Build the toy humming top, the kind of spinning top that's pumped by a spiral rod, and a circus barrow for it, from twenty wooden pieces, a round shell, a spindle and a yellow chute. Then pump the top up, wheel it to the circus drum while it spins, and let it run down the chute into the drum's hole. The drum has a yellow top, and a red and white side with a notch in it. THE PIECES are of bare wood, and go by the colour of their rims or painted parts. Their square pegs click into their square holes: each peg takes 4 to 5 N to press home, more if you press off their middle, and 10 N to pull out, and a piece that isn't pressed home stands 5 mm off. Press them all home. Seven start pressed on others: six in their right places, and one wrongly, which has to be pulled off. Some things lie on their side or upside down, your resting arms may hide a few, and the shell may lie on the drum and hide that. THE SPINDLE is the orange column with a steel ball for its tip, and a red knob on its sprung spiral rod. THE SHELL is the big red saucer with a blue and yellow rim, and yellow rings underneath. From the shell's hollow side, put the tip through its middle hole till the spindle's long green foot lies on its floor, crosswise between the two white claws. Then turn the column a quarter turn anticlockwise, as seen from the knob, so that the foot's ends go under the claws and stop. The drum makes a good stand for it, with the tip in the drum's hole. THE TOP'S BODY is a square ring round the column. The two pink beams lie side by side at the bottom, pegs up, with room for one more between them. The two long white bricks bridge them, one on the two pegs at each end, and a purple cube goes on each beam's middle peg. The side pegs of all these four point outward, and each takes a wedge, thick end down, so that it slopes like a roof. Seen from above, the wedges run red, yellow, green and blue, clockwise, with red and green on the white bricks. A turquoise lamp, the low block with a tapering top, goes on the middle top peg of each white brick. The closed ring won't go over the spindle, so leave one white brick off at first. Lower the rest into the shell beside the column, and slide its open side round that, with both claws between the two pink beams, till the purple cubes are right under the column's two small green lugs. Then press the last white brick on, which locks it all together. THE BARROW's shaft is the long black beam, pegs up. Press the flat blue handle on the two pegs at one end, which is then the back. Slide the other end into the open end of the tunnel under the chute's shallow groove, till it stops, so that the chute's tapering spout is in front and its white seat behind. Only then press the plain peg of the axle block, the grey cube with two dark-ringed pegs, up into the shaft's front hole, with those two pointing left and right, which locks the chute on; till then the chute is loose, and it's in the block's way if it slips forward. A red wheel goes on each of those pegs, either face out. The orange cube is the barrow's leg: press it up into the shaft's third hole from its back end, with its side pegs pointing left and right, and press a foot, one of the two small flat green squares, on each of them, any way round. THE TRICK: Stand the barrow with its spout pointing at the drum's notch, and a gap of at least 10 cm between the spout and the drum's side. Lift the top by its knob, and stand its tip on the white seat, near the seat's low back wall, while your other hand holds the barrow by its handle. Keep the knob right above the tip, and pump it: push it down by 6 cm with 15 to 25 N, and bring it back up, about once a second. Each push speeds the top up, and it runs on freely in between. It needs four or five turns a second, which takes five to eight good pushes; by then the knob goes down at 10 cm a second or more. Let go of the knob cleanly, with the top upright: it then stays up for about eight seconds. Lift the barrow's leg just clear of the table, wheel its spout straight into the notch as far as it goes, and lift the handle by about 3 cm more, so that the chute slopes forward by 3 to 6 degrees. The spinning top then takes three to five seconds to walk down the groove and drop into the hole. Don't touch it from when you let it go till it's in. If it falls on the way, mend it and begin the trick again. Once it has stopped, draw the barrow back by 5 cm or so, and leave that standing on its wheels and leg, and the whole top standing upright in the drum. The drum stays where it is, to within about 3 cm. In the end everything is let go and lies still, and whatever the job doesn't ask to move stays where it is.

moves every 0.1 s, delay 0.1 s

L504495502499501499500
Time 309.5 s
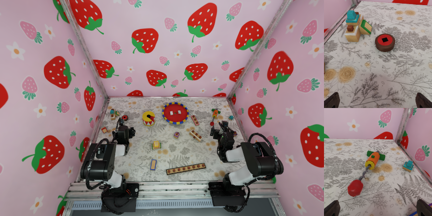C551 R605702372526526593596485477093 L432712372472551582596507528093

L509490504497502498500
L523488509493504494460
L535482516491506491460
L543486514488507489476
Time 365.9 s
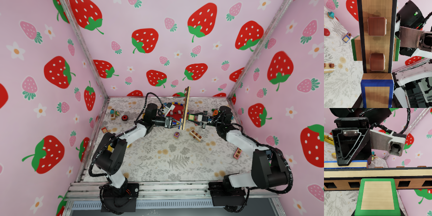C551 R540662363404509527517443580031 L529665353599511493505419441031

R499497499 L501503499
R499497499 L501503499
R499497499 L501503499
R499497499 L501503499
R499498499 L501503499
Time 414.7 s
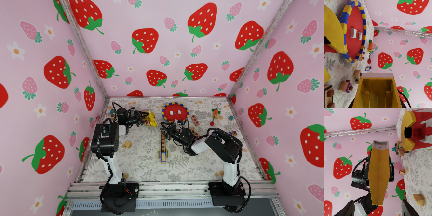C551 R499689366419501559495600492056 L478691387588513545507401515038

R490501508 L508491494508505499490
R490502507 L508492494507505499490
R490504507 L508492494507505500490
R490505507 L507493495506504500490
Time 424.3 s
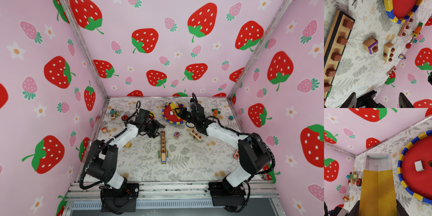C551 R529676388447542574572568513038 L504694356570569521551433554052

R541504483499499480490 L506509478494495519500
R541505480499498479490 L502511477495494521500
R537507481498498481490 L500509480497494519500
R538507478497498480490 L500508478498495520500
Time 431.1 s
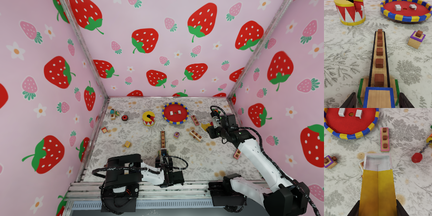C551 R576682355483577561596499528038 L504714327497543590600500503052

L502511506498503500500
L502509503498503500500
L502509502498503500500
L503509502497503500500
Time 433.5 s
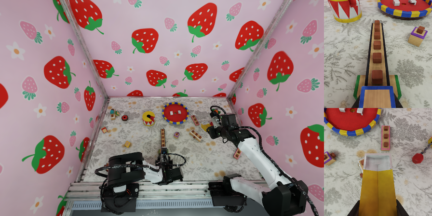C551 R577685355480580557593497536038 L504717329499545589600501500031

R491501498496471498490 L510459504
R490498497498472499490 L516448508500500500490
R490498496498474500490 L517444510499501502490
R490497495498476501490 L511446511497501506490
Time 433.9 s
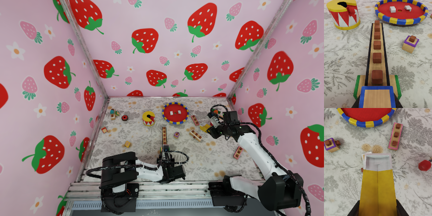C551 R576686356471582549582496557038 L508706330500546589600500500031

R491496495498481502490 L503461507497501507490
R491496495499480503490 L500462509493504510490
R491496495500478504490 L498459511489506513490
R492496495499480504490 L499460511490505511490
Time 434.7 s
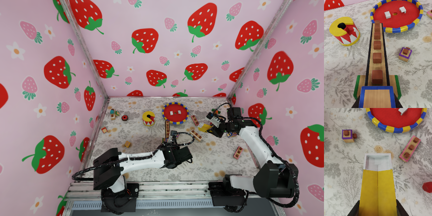C551 R576686358453579539558494582038 L510687338496563578597521488031

R490487496509472512490 L495469509482518512490
R489484497510472514490 L494472507482520511490
R490481498513474515490 L495475506482522509490
R491479498514475516490 L497476507482523507490
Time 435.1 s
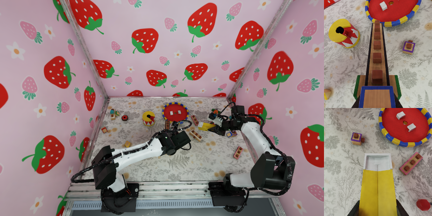C551 R577684360439571535538487592038 L507681342497576565591529469031

R492477498516478516490 L499477507483525505490
R492476499517479517490 L502479507484526504490
R493474501518481517490 L503482507485528502490
R494473502519483518490 L505483507486529500490
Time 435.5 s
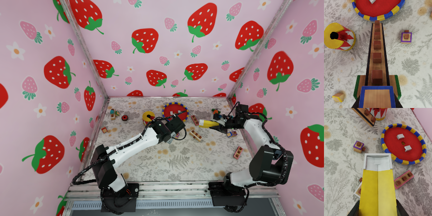C551 R578680362427559535523472593038 L505677346504586550580527446031

R493472502520485517490 L505481508488529497490
R492471502520486517490 L507478509490530495490
R484473502516489515490 L508476510492531492490
R478476502511492513490 L508475511494531490490
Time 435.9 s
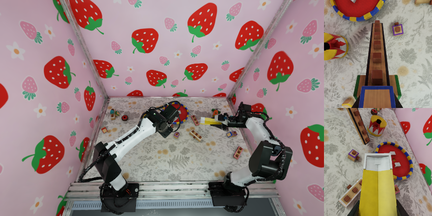C551 R578675365418544537515455588038 L504674350515593535564518426031

R472481500505495511490 L508474511496532488490
R467485496500496510490 L508473511498532487490
R468486495498497509490 L508471512501532485490
R473486496497498508490 L508469512503532483490
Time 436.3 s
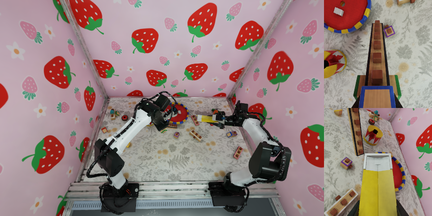C551 R570672367415539537513448585038 L502670356529593523544509411031

R483490496496499507490 L507468512505531482490
R490493495495500506490 L507466512507530480490
R495495494495500505490 L506465512509530479490
R495496493495499505490 L505464511511529478490
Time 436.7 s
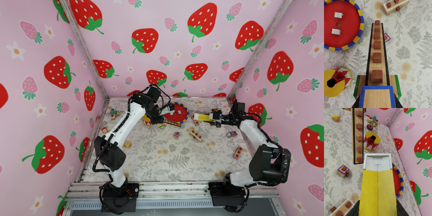C551 R567670368415536537515448584038 L500666361545588516522506403031

R495497492495499504490 L504463511513528478490
R495497491495498504490 L503462511514527477490
R495497491496498504490 L503461510516526476490
R496498492496498503490 L501461510517525475490
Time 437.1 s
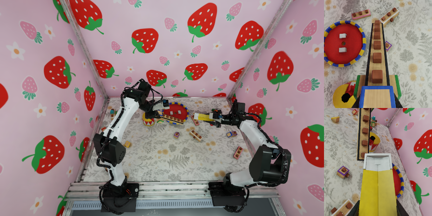C551 R566670368414536537516450585038 L497661367560579512503513401031

R497498494497498503490 L500462509519524475490
R498499496498499502490 L499461510520523474490
R499499498 L497462510521522474490
L496463510522521473490
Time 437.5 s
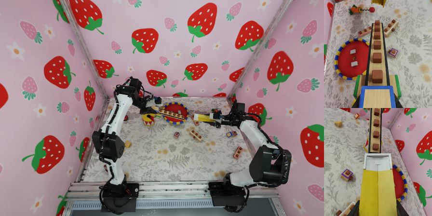C551 R566670366413535535516452587038 L492657372574566510489527404031

L495468509522519472490
L495472508522518471490
L501489503516516472490
L507506500509514473490
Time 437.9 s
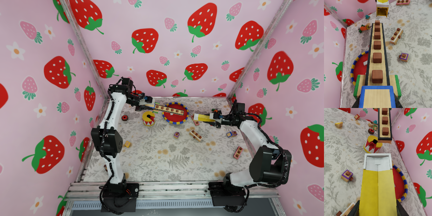C551 R566669366413535535516453587038 L488655377585553509483543411031

L511514497504511477490
L518508497502508481490
L520497496503505484490
L519486496504504486490
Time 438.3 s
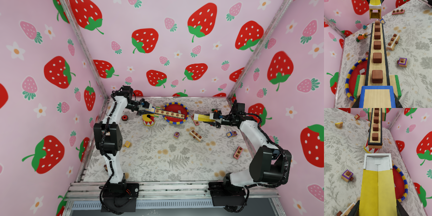C551 R566670366413535535516453587038 L489666376591542502481544412031

L522480495504504488490
L523472494504503488490
L522471493503503488490
L519470492503502489490
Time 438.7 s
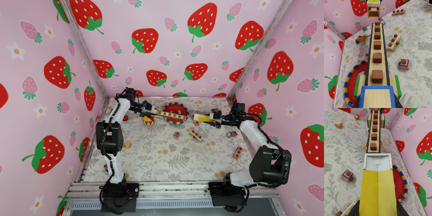C551 R565670366413535535516453587038 L494671377591541500481544412031

L517466492504502489490
L516465491504502489490
L516466491504503490490
L516468491503503490490
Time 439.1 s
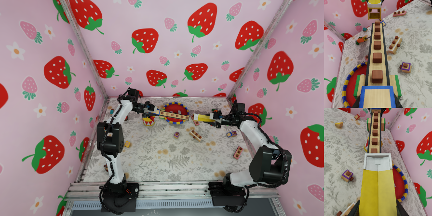C551 R565670366413535535516453587038 L497671377592539501482545413031

L513469491503503491490
L510469491503503491490
L507468491503503491490
L506469491504502491490
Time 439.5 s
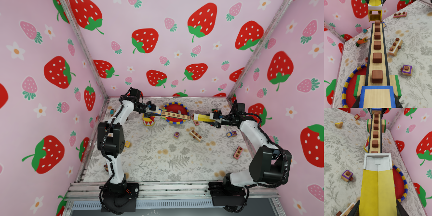C551 R566670366413535535516452586038 L499671377592539501482545412031

L506469491504503491490
L506469491504503491490
L506470492504503491490
L505477494502503493490
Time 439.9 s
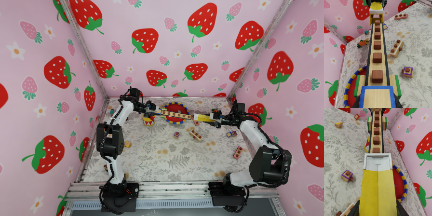C551 R566669366413535535516452586038 L500666375593536502483547413031

L504486496501502495490
L502494499500501497490
L501498501
hold
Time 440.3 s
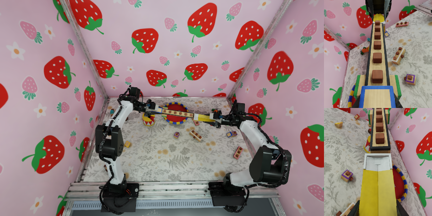C551 R566669366413535535516452586038 L501663374595532500484549414031

hold
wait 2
R503498499
R506496498
R508492496
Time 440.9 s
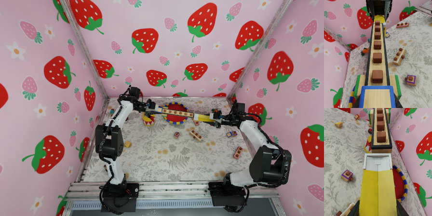C551 R565670366413535535516453587038 L501662374595531500484549414031

R509487495501500499490
R508480495502501497490
R506475494503501496490
R501476493503501496490
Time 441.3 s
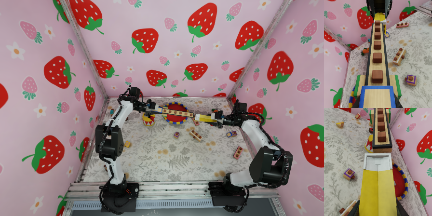C551 R567666364414536535515452587038 L501662374595531500484549414031

R499481495502502495490
R499490497501502496490
R500495501500502497490
R501497502
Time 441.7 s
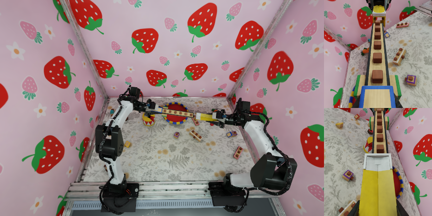C551 R567662362415537537515450585038 L501662374595531500484549414031

R502498503
R502497503
R502497503
R501497503
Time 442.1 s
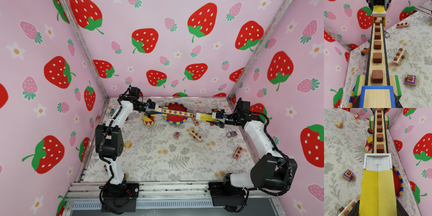C551 R567662362415538537515450585038 L501662374595531500484549414031

R501498502
hold
hold
hold
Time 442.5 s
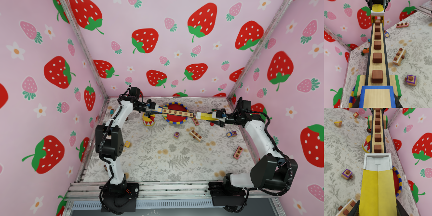C551 R567661363416539538515449585038 L501662374595531500484549414031

hold
R498502501
R497503502
R496503503
R496503503
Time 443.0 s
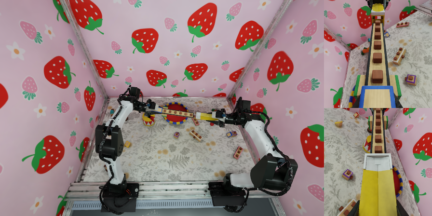C551 R566661363416539537515450585038 L501663375595532500484549414031

R496503503
R496503503
R495503503
R495504502
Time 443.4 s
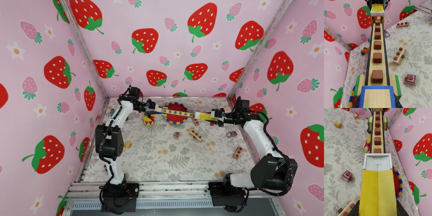C551 R565661363416539537515450585038 L501663375595532500484549414031

R495504502
R495505501
R495504501
R496503500
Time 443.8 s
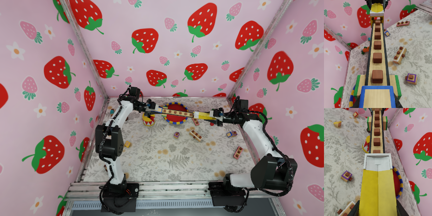C551 R564661364417540538516451586038 L500663375595532501484549414031

R497502499 L501499498
R497502499 L501499498
R497502499 L501499498
R497502499 L501499498
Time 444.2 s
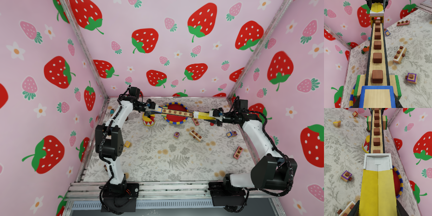C551 R564661364417540538516451586038 L500663375595533501484549414031

R497501498 L501499498
R497500498 L501498497
R497499498 L502498497
R498499498 L501498497
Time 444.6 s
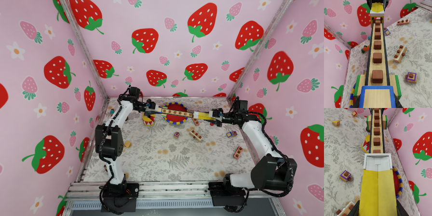C551 R564662364417539539516450585038 L500663375594533502484549414031

R498499498 L502498497
R498499497 L502498497
R498499498 L502498497
R501501499 L502498498
R503502500 L502498498
R504502500 L501498498
R503503500 L501498498
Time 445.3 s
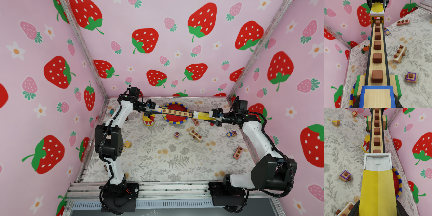C551 R564662364416539539515449585038 L500663375595533501484549414031

R502504500 L501499498
R504505502 L499502501
R505505503 L497504503500498503490
R503505503 L497504503500498503490
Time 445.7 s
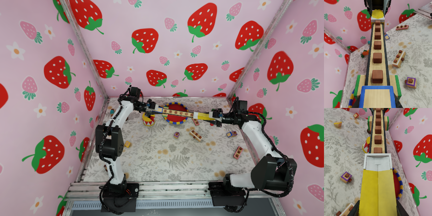C551 R563662364416538537515449585038 L501662374596530499484549414031

R501504503 L497504503500499503490
R501504503 L497504503
R500503504 L497503504
R500502504 L499502504
R500501504 L499502504
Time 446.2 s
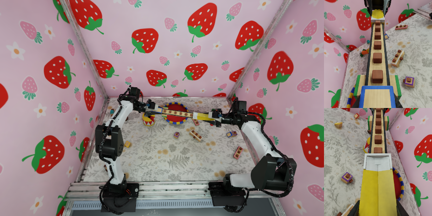C551 R563662364415538537515450585038 L501662374595530499484548414031

R500502504 L500504504
R500502503 L500504503
R501501502 L501504503
R501501502 L501504502
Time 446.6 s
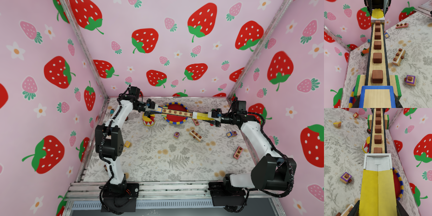C551 R562663364416539538515450585038 L500662374595531500483549414031

L501503501
L500503501
L500502501
L500502501
hold
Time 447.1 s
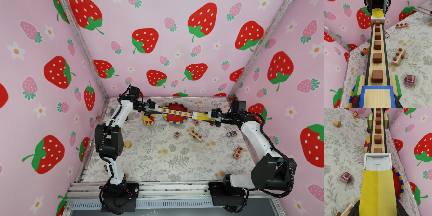C551 R562663364416539538515450585038 L501662374595532499483549414031

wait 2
R502499500
R503499500
R503497499
R503496498
R502495497
R502493496
R503493497
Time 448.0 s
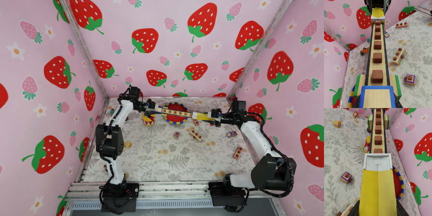C551 R562663364416539538515450585038 L501663375595532500483548414031

R503493497
R503493497
R503493498
R503493498
R503493498
R502493498
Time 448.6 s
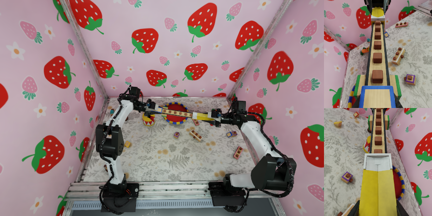C551 R562663364416539537515451586038 L501663375595532499483549414031

R501495498
R501496499
R501498500
hold
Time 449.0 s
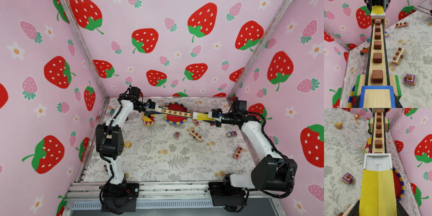C551 R562662363416539537515450586038 L501663374595532499483549414031

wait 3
R501500502
R501501502
R500502502
R500502503
R499503503
R498502503
R497502503
R496502503
R496502504
R496502504
R496502503
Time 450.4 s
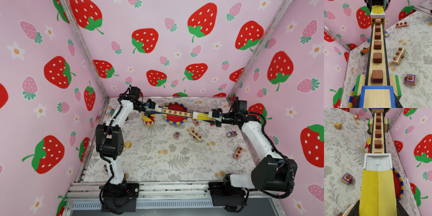C551 R562661363416538537515450585038 L501663375595532500483549414031

R497503503
R497503503
R498503502
R498503502 L502500498
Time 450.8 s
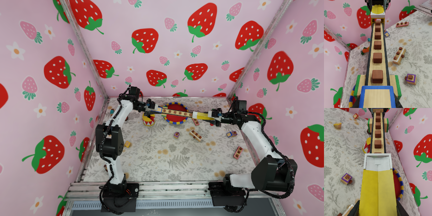C551 R562661364416539538515450585038 L500663375595532500484549414031

R499503501 L502500498
R499503500 L502500498
R500502500 L502500497
L502500497
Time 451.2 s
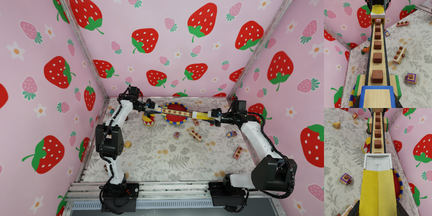C551 R562662364416538538516450585038 L500663375595532501484549414031

L502500497
L502500497
L502500497
L502500497
L502500497
R502502499 L502500498
R505502499 L502500498
R505502499 L502500498
R504501499 L502500498
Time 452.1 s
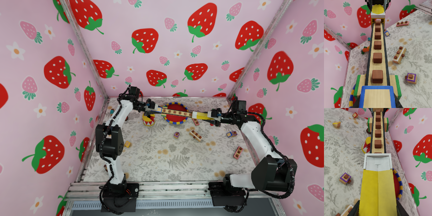C551 R562662364416539538515449585038 L500663375595532500484549414031

R504501499 L501499498
R503501500
R503502500
R503502501
